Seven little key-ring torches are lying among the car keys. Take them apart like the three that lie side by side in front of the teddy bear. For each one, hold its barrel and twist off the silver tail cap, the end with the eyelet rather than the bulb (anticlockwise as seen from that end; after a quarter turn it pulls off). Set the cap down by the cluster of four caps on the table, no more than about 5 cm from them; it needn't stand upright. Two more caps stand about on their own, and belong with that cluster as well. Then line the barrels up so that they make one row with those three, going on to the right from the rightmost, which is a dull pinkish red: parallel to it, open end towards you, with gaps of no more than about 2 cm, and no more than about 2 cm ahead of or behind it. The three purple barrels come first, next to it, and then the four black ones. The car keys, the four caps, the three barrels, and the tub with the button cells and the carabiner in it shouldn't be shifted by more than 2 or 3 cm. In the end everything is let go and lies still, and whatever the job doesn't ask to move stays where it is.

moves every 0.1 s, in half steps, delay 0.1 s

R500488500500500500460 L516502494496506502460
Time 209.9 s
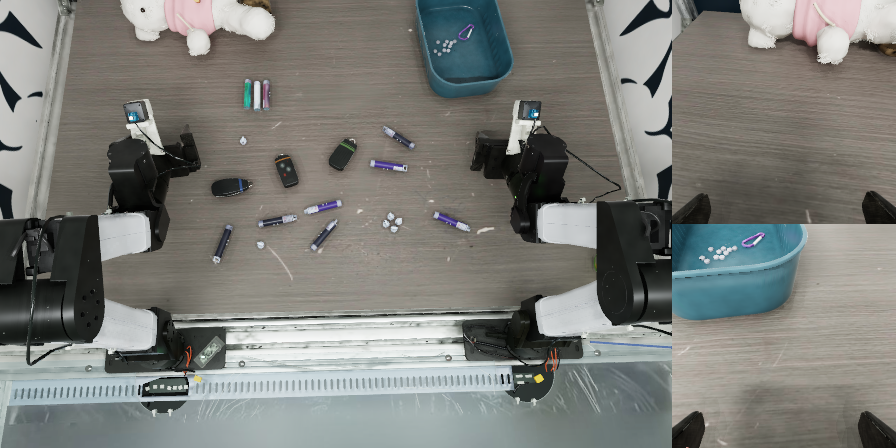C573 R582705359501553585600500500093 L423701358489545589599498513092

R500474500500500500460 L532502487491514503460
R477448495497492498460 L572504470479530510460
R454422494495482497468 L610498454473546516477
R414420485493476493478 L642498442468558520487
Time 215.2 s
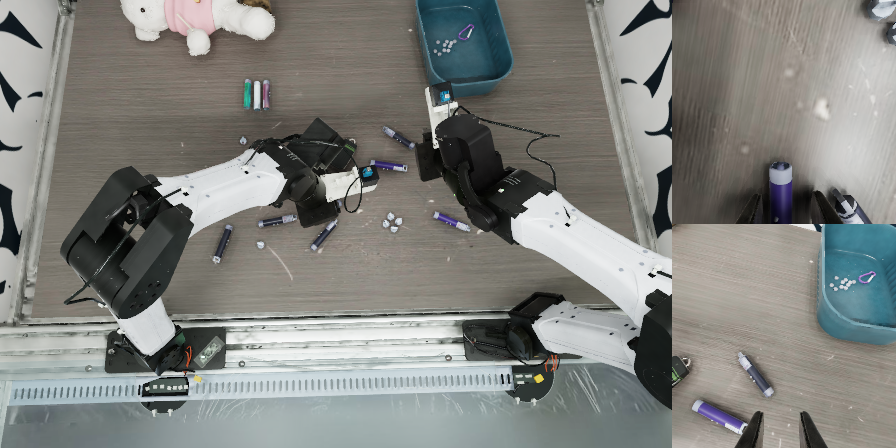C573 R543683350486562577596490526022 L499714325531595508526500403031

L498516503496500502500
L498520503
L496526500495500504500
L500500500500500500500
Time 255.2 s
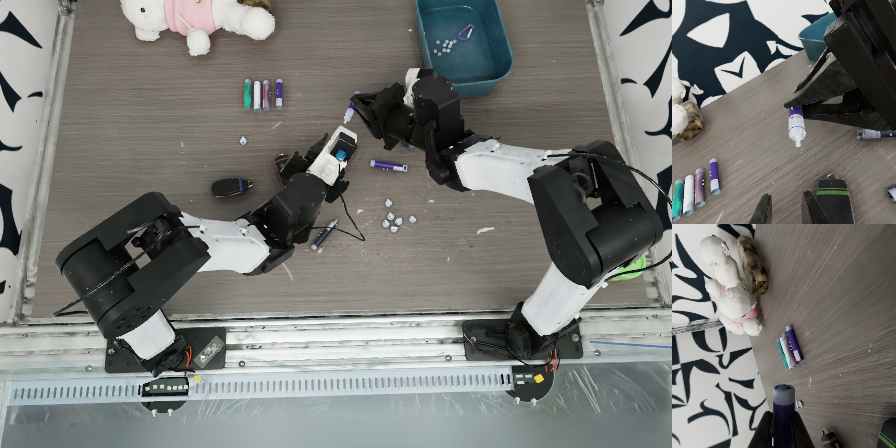C573 R511690368431541560528591471012 L500690349530525592585536462021

R478490498503492502490 L505470508508496488500
R478490498503492502490 L505470508508496488500
R478490498503492502490 L505470508508498488500
R478490498503492502490 L506470506508498488500
R479490499503494502490 L505470508508498488500
R487492499 L505470508508496488500
R494496501 L505470508508496488500
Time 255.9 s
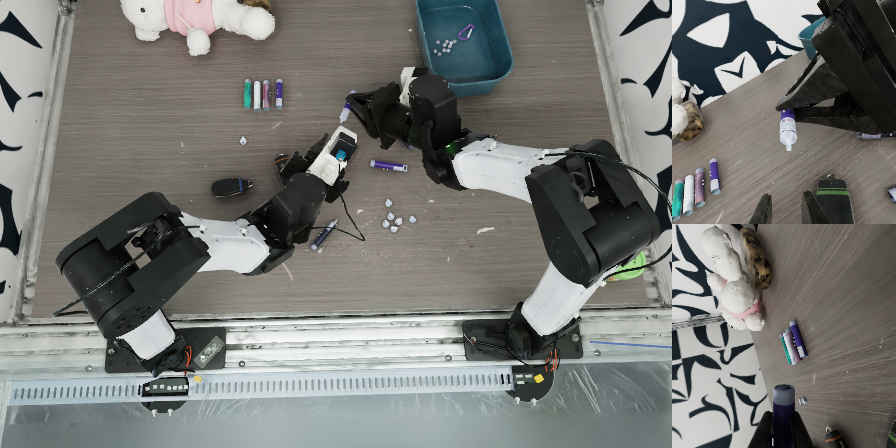C573 R508689367429539559528592472012 L500690349530525592585536462021

R499498502 L505470508508496488500
L506470506508498488500
L505470508508498488500
L505472508508498488500
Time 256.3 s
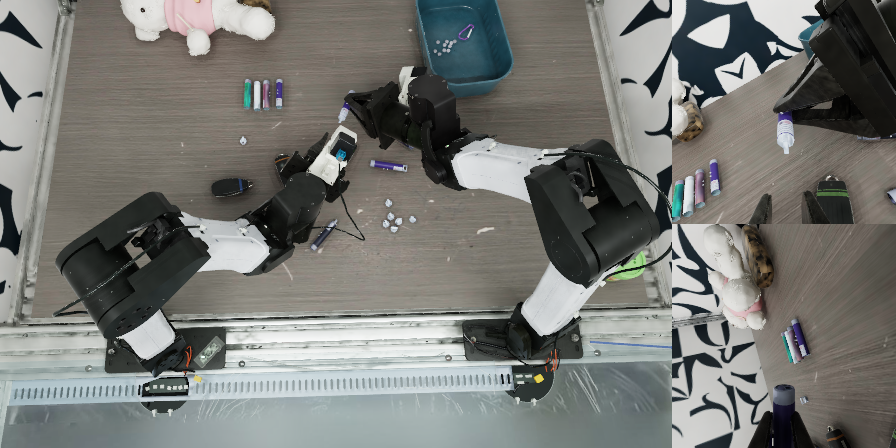C573 R508689367429539558528592473012 L500689349530524592585536463021

L504474505506498490500
L504476505506498490500
L504478505505498492500
L504478505505498492500
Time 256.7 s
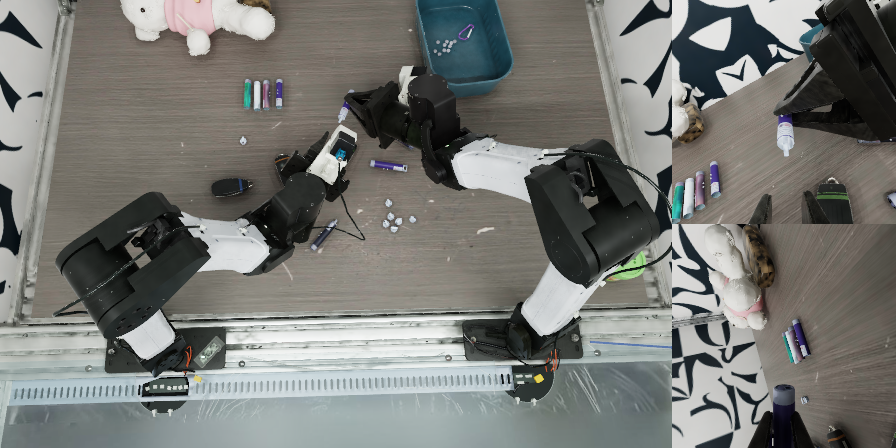C573 R508689367429539558528592473012 L500689349530523592586536463021

L504478505505498492500
L504478505505498492500
R500502500 L511480519501496487513
R498502499 L518480535497496482513
R500502500 L521482542494496480507
L517490540492496483500
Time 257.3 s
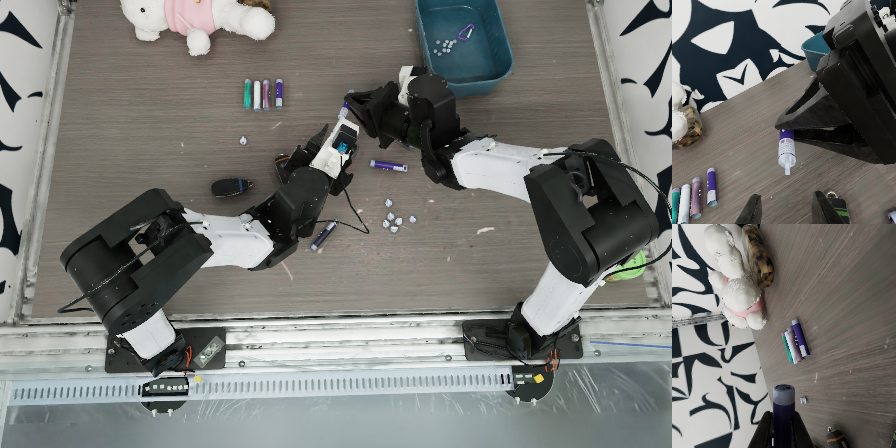C573 R508689367429539558528592473012 L502687352530522593588532464033

L512498522493498488500
L508502510494500494500
L503502502496500495500
hold
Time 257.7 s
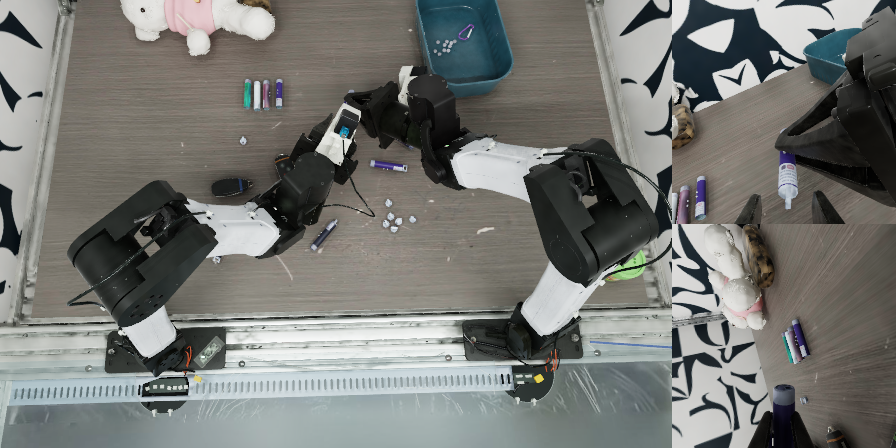C573 R508689368429539558528592473012 L504687356530523592589527464033

L501494503
L500494504
L500494504
L500492504
L500492504
L501492503
L501492503
L501492503
L501492503
L500492504
L501492503
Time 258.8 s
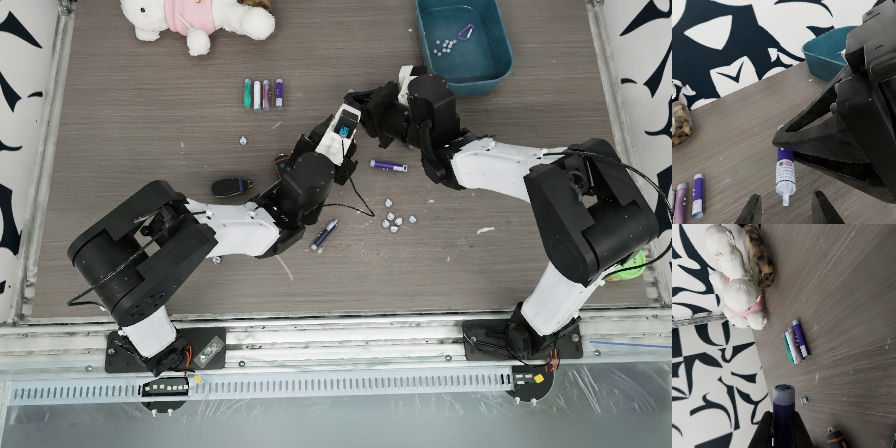C573 R508689368429539559528592473012 L504687356531524592590526464033

L501494503
L501494503
L501494503
L501494503
L501494503
L501494503
L499494502
hold
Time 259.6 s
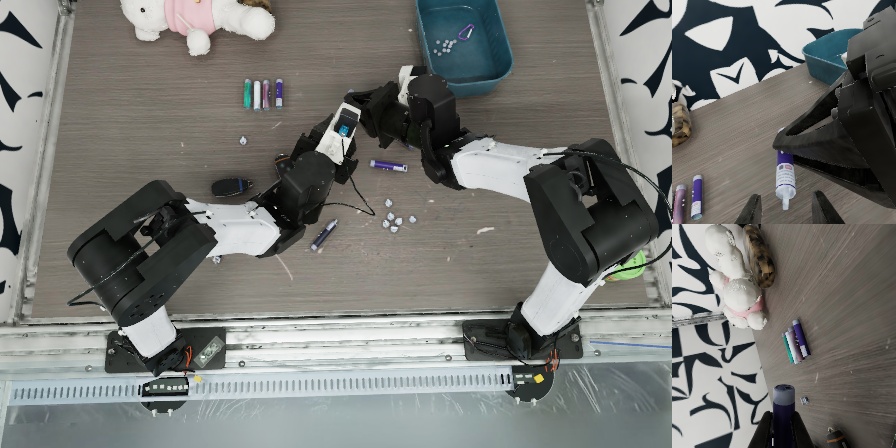C573 R508689368429539559528592473012 L504687356531523592590525464033

hold
hold
L499500502
L500502504
L500502504
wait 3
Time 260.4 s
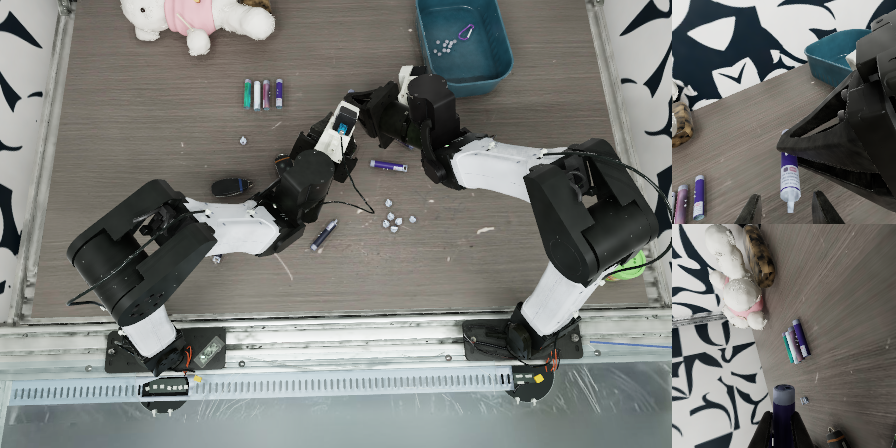C573 R508689368429539559528592473012 L504686357530523592590525464033

hold
hold
L502496501
L500496500
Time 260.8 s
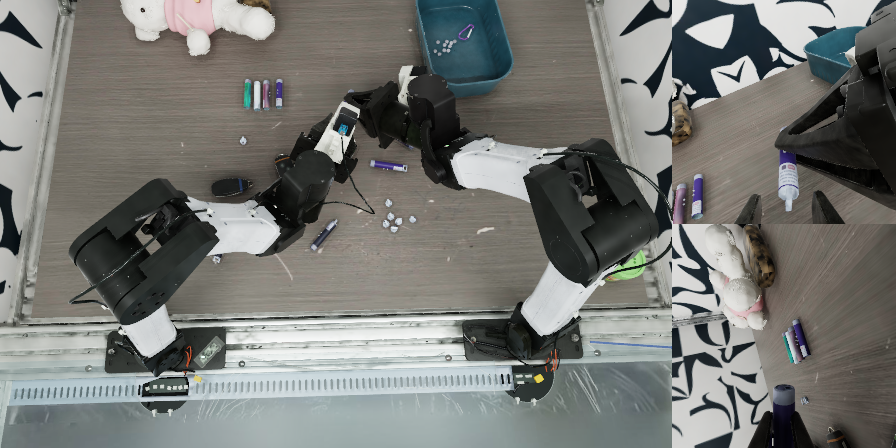C573 R508689368429539559528592473012 L504687357530524592590525464033

L500496500
L500498500500500500467
L500500500500500500467
L500500500500500500487
hold
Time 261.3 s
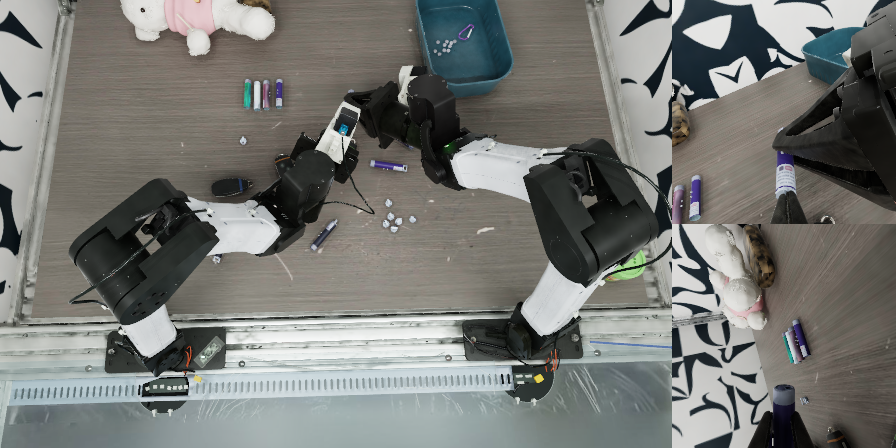C573 R508689368429539559528592473012 L504687357531524592590525463002

L498500499492494478500
L500500500485490457500
L500500500474480419499
L501500498463474391499
